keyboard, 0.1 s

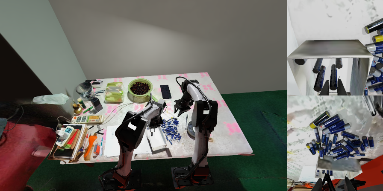R 214 773 491, -30 92 -25, 54 -5 -84, 29. L 53 833 419, 1 100 0, 97 -1 25, 10. Camera 904, -2 76 65, 100 3 0

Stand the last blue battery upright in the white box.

L> f4 x7
